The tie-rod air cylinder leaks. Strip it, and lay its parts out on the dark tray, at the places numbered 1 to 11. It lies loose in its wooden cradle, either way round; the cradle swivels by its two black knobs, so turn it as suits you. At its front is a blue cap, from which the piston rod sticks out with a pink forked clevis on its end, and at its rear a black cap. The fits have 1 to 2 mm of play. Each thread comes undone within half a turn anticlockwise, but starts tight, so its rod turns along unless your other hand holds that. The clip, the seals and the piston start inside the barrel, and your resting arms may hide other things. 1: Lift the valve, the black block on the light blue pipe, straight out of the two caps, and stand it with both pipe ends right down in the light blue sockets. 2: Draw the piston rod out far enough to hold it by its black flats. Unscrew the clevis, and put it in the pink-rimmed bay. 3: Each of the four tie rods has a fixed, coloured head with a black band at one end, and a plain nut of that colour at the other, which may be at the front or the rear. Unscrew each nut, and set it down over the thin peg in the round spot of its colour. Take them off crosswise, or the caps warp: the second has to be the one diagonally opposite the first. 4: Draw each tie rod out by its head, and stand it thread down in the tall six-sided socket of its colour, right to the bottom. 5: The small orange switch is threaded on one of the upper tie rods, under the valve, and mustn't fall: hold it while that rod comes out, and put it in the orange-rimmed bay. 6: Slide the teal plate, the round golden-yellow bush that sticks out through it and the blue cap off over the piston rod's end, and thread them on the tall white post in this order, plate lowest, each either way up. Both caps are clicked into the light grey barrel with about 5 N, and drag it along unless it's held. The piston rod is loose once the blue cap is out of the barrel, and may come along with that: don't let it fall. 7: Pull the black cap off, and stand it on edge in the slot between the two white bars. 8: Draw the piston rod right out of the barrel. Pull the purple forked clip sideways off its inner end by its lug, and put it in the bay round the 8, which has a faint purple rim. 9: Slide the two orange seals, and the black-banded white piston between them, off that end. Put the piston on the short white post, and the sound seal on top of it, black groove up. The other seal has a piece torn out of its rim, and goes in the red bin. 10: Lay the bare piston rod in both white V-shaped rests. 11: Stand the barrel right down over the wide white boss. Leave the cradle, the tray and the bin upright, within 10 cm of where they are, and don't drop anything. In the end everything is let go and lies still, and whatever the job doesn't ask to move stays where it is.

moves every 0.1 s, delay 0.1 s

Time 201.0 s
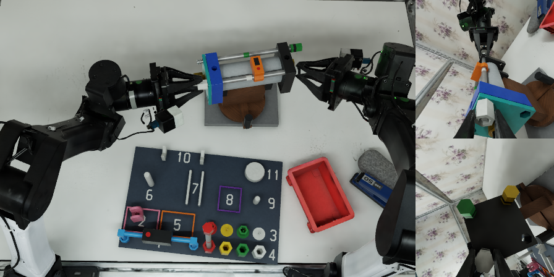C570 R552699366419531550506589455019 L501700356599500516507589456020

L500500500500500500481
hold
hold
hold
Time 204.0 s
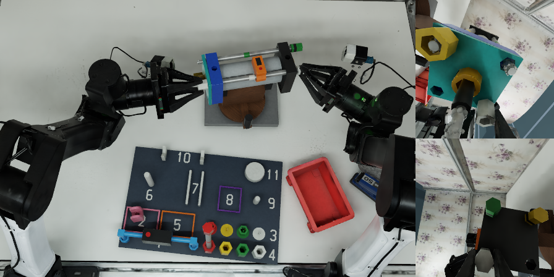C570 R553699366418494557499600508019 L501700356599500513494411546020

R502500502
R502500502
R501500502
R501500502
R501500502
R501500502
R501500502
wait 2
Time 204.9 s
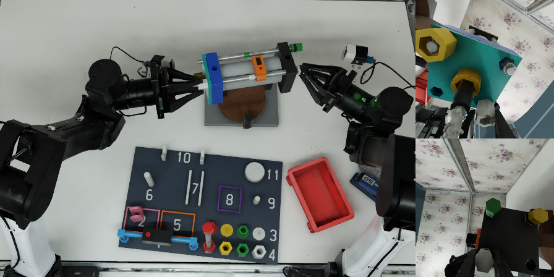C570 R553699366418494558499600508019 L501700356599500514494411545020

hold
hold
hold
hold
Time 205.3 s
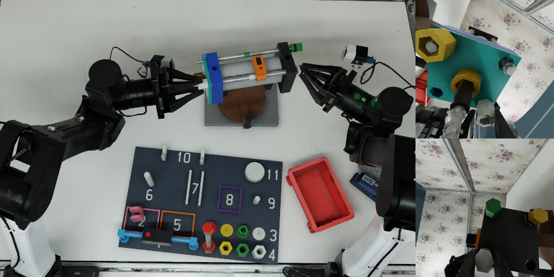C570 R553699366418494558499600508019 L501700356599500514494411545020

L497501499
L494501499
L492501498
L490501498
L487501497
L486501498
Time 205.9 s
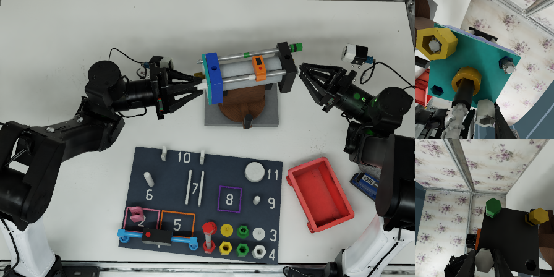C570 R553699366418494558499600508019 L501700356599500515493411545020

L488501498
L490501498
L491501498
L492501499
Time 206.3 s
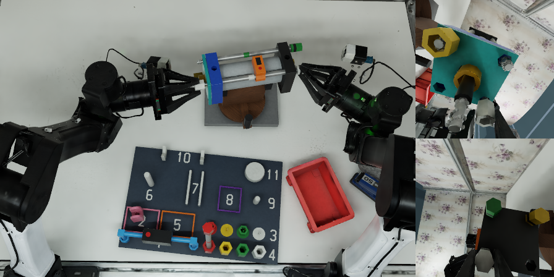C570 R553699366418494557499600508019 L500700356599500515493411545020

L493501499
L493501499
L494501499
L496500499
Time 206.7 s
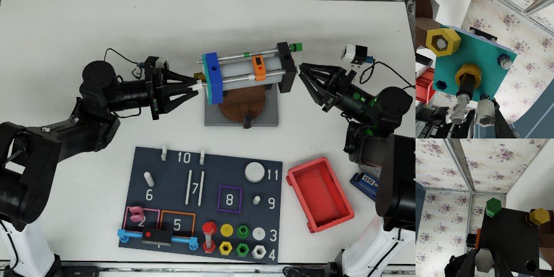C570 R553699366418494557498600508019 L498700356599501515494411546020

L501497498
L507492495504503498490
L507492495504503498490
L505492496504503498490
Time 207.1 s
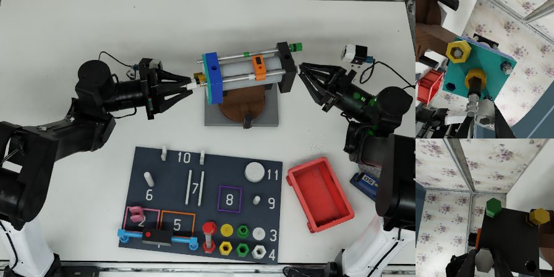C570 R553698366418494557498600508019 L496702357598502517493413548020

L505493496503502499490
L503495498502502499490
L502496499
L501497500
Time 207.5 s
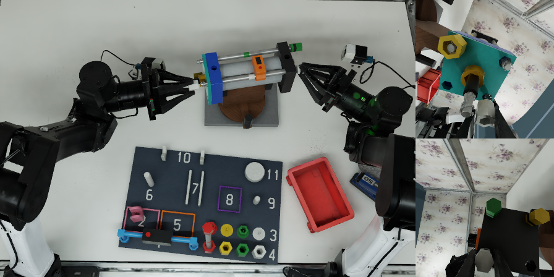C570 R553699366418494557498600508019 L497701356599501516493412546020

L500497501
L500498501
hold
hold
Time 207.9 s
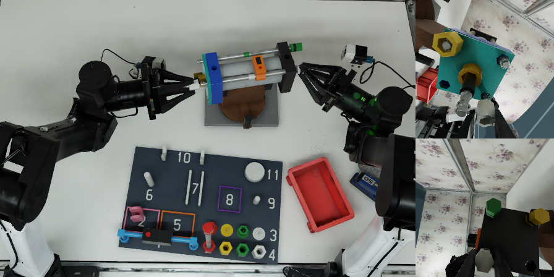C570 R553699366418494557498600508019 L497700356599500515493411546020

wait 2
R501501500500500500518 L490500499
R501500500500500500518 L481500497
R508501494500500500516 L473501494
R509499480502495499500 L467501492
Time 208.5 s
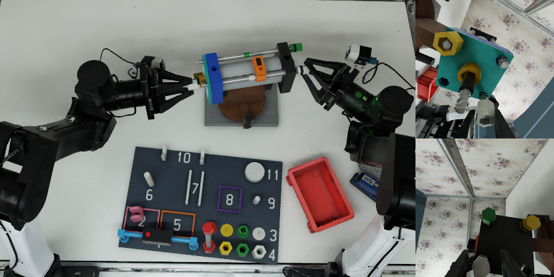C570 R556700368422495563497600505035 L495700356599500514494411546020

R511498472504492498500 L485504491501498503490
R511498466504490497500 L506507490503497506490
R500494469506488497500 L520514482503497510490
R490491472507487497500 L525523474502496514490
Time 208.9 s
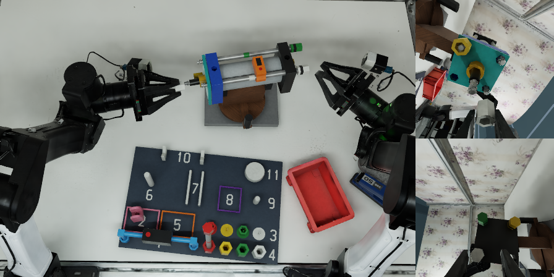C570 R565702367427496568496600502035 L491702355599503516495411545020

R483489476507486496500 L521526473501495516490
R481491477507486496500 L518526473501495517490
R482492478506487496500 L516527472501496518490
R482492479506488496500 L516530469500497520490
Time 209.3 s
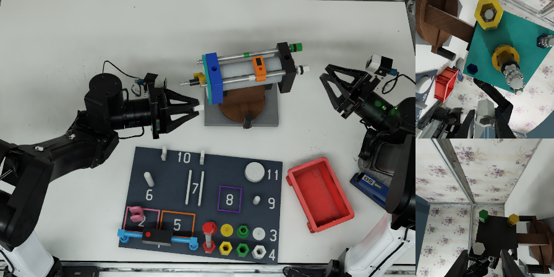C570 R566702365426495567496600503035 L500707346598514516506410543020

R484492481506489497500 L510526476499497516490
R487491485505491497500 L510526476499498517490
R491494490504493498500 L511527474499499519490
R494497494502496499500 L514527469500500520490
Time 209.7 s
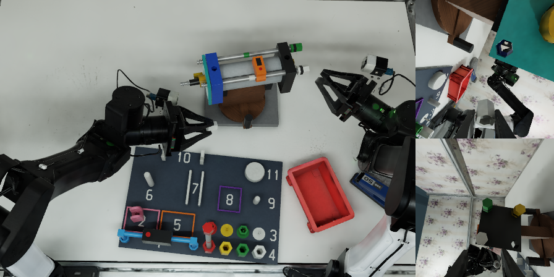C570 R563700361421494561498600507035 L506712337595528515520412542020

R497501497 L518524466500502521490
R499502499 L519521468501502522490
R501503501 L515517476501502520490
R501502502 L516515477502502522490
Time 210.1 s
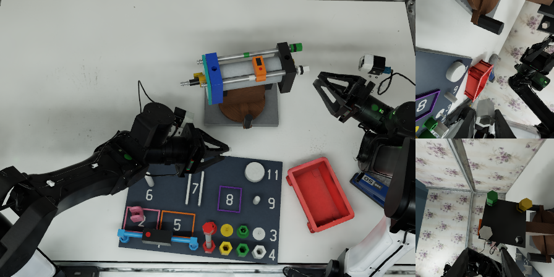C570 R562699360419494558499600509035 L515719325589545510538417541020

R501502502 L516515476502503523490
R501502502 L511514480501503521490
R501502502 L512518477500504523490
R501502502 L511526475499505527490
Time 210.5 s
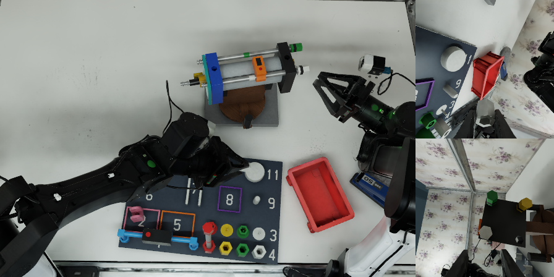C570 R562699360419494558499600509035 L524718316582557506552422535020

R501502502 L513528473499506531490
R501502502 L513526469499508533490
R501502502 L507524470499508534490
R501502501 L500525472499507535490
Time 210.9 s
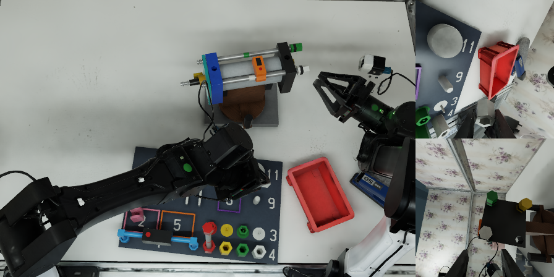C570 R562699360419494558499600509035 L534719308568573501570434528020

R501502501 L492527473500507537490
R501502501 L487529472500508538490
R500502500 L481530471501508538490
R500502500 L476531471501508538490
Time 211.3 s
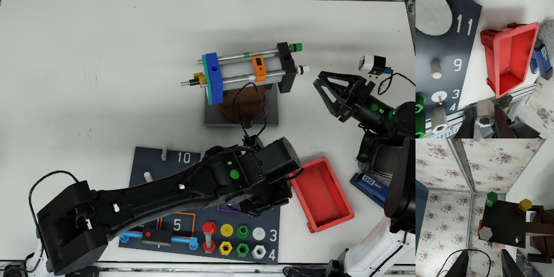C570 R562699360419494559499600509035 L542721299549587497586453519020

L469533473501507536490
L466532478502506533490
L463529483502505530490
L467523489502504525490
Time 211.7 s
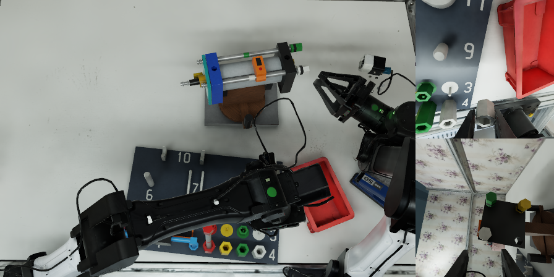C570 R562699360419494559498600508035 L542727291526596497596474511020

L470519492502503521490
L472517494502502518490
L474516494502502516490
L476516494502502515490
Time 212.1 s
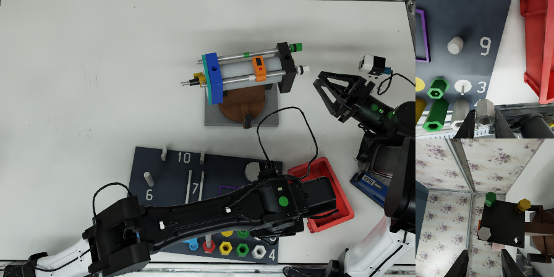C570 R562699360419494559498600508035 L539730288515599498599486508020

L478516495502502514490
L478516495502502514490
L479513497501501513490
L480511499501501512490
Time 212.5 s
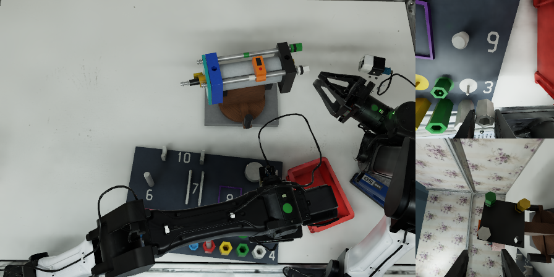C570 R562699360419494559498600508035 L537733286510600499599490506020

L481509500501500510490
L481508500501500510490
L481508500501500510490
L481508500501500510490
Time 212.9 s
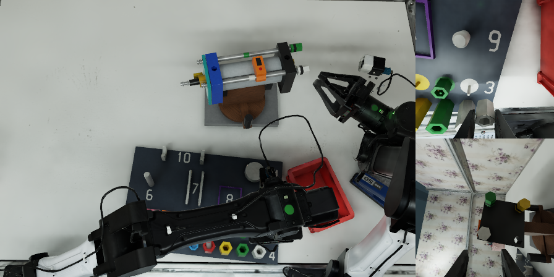C570 R562699360419494559498600508035 L537733286508600499599492506020

L483508500501501509490
L487507500500501507490
L492504499500500504490
L496502499
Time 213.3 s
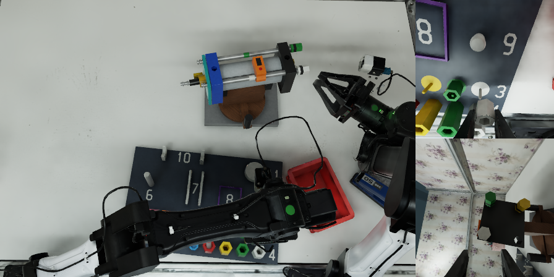C570 R562699360419494559498600508035 L533735286501600500600499506020

hold
hold
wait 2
L499502500
L499503499
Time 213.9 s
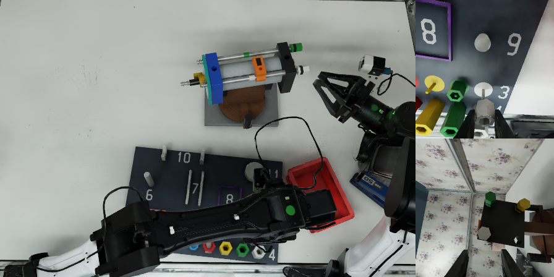C570 R562699360419494559498600508035 L532735286500600500600500506020

L500502499
L503499500
L504498501
L504498501
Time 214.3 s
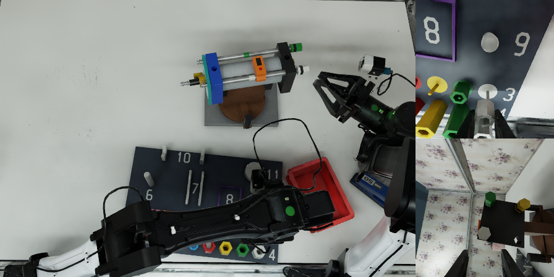C570 R562699360419494559498600508035 L531736286498600500600502506020

L504498501
L504497501
L503497500
L502497500
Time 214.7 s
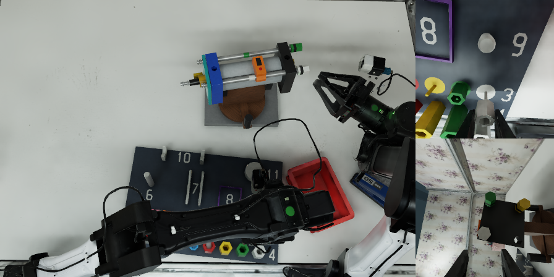C570 R562699360419494559498600508035 L532736286499600500600501506020

L501497500
L501497500
L500497500
L500497500
L500497500
L500497500
L500497500
L500497500
L500497500
L500498499
L500498499
L500498500
L500498500
L500498500
hold
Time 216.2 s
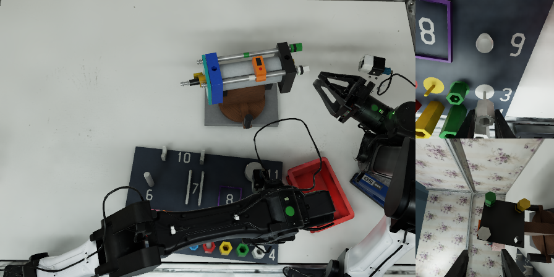C570 R562699360419494559498600508035 L532736286500600500600500506020

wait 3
L500501501
L499501502
L499501502
hold
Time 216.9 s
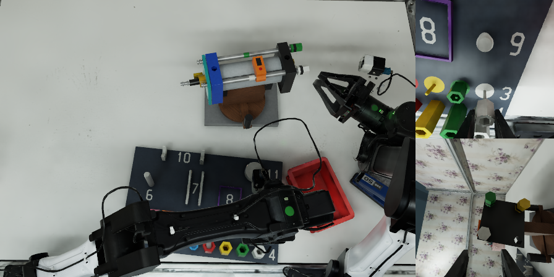C570 R562699360419494559498600508035 L532736286500600500600500506020

L501501500
L501503500
L501504500
L501505500
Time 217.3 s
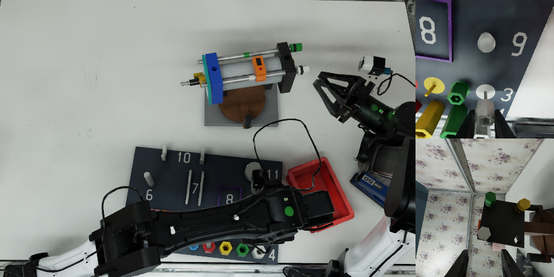C570 R562699360419494559498600508035 L532737286500600500600500506020

L502505500
L502505501
L501503501
L501503500
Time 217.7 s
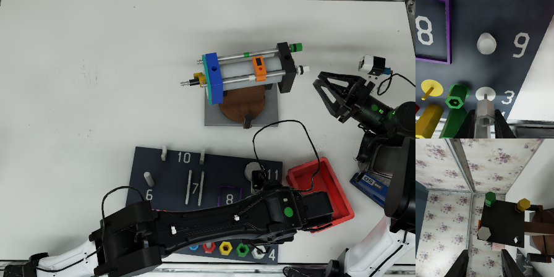C570 R562699360419494559498600508035 L532738286500600500600500506020

L501502500
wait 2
L501504500
L502507501
L502508501
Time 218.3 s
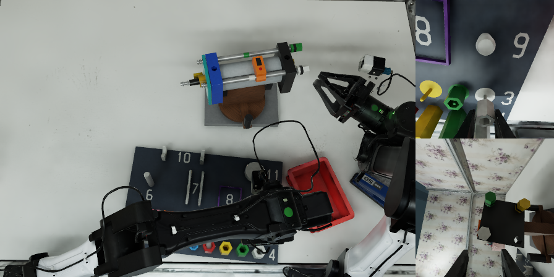C570 R562699360419494559498600508035 L532738286500600500600500506020

L501511500
L499514500
L499514500
L499511500
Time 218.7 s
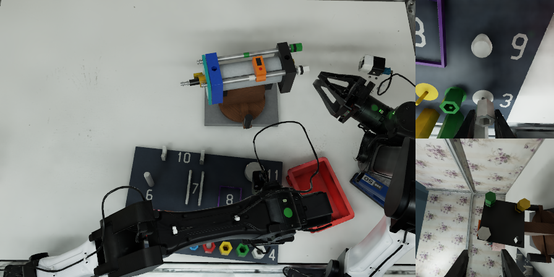C570 R562699360419494559498600508035 L532740286501600500600499506020

L500508500
L500508500
L499508500
L499508500
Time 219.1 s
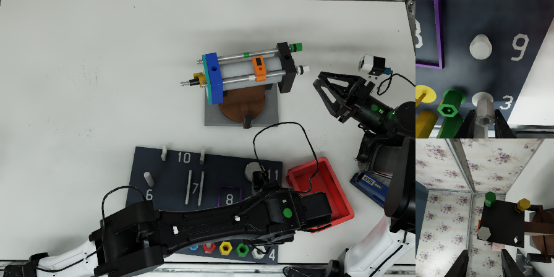C570 R562699360419494559498600508035 L533740286502600500600498506020

L499508500
L499507500
L499507500
L499507500
L499507500
L499506500
L500502500
hold
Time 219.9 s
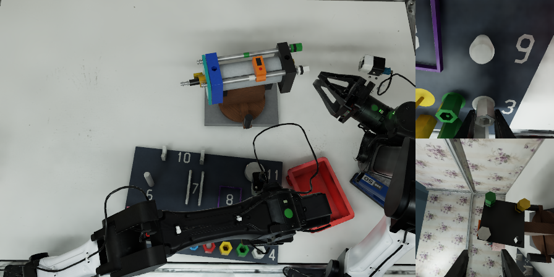C570 R562699360419494559498600508035 L532742286500600500600500506020

hold
L500500500500500499514
L500500500500500499509
L500500500500500499507
hold
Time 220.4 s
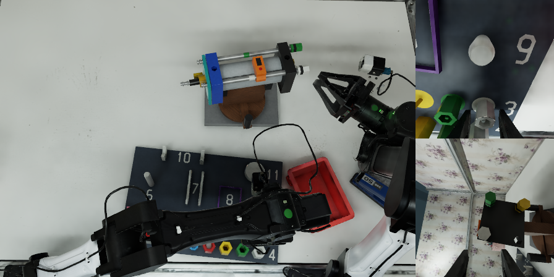C570 R562699360419494559498600508035 L532742286500600500600499505029

L500497500
L499497500
L499497500
L500487500
